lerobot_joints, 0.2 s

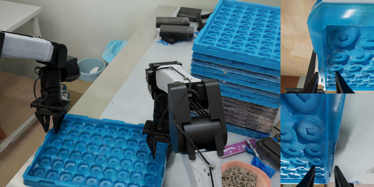R joints 30 137 115 -82 -5 21, 341 -94 40, -25 -5 -97, 16 -99 1, 34. L joints -8 123 90 -75 5 -17, 324 251 39, -31 -4 -95, 16 -99 -1, 30. Camera -246 -252 727, 74 28 -61, 35 -94 0
{"right_j1.pos": 30.5, "right_j2.pos": 136.8, "right_j3.pos": 114.9, "right_j4.pos": -82.4, "right_j5.pos": -4.5, "right_j6.pos": 20.6, "right_grip.pos": 36, "left_j1.pos": -7.8, "left_j2.pos": 122.9, "left_j3.pos": 90.3, "left_j4.pos": -75.4, "left_j5.pos": 4.9, "left_j6.pos": -16.5, "left_grip.pos": 32}

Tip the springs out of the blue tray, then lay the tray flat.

{"right_j1.pos": 29.8, "right_j2.pos": 138.0, "right_j3.pos": 114.8, "right_j4.pos": -82.6, "right_j5.pos": -4.9, "right_j6.pos": 19.2, "right_grip.pos": 36, "left_j1.pos": -7.1, "left_j2.pos": 124.3, "left_j3.pos": 90.5, "left_j4.pos": -75.8, "left_j5.pos": 5.4, "left_j6.pos": -15.6, "left_grip.pos": 32}
